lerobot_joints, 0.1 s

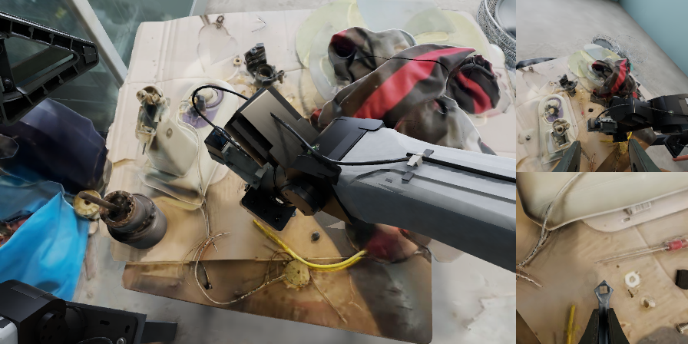R joints 56 111 72 -28 -5 -9, 234 59 39, 16 36 -92, 91 -41 -1, 9. L joints -11 52 75 -58 28 -6, 222 187 352, 62 -59 -51, -47 -81 35, 44. Camera 53 -3 559, 38 13 -92, 16 -98 -8
{"right_j1.pos": 56.0, "right_j2.pos": 111.1, "right_j3.pos": 71.9, "right_j4.pos": -27.9, "right_j5.pos": -4.5, "right_j6.pos": -8.6, "right_grip.pos": 10, "left_j1.pos": -10.9, "left_j2.pos": 51.8, "left_j3.pos": 74.5, "left_j4.pos": -57.8, "left_j5.pos": 27.7, "left_j6.pos": -6.4, "left_grip.pos": 48}

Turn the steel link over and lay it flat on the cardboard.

{"right_j1.pos": 55.9, "right_j2.pos": 112.7, "right_j3.pos": 69.0, "right_j4.pos": -25.6, "right_j5.pos": -4.1, "right_j6.pos": -9.4, "right_grip.pos": 2, "left_j1.pos": -10.7, "left_j2.pos": 52.0, "left_j3.pos": 74.5, "left_j4.pos": -57.9, "left_j5.pos": 27.5, "left_j6.pos": -6.2, "left_grip.pos": 49}
